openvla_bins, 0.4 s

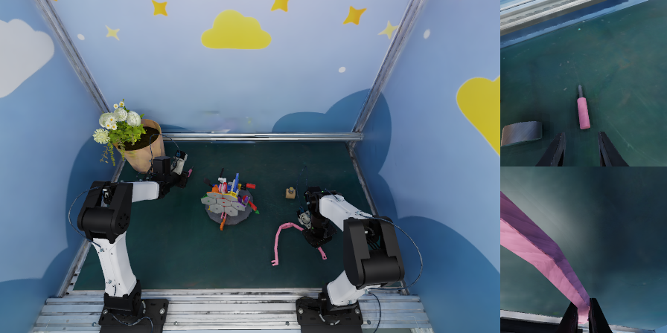R 247 285 863, 14 75 65, 89 -37 25, 8. L -295 28 1051, 18 -21 96, 95 30 -11, 33. Camera 889, 0 -63 -77

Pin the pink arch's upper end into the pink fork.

128 128 128 128 128 128 0 128 128 128 128 128 128 89
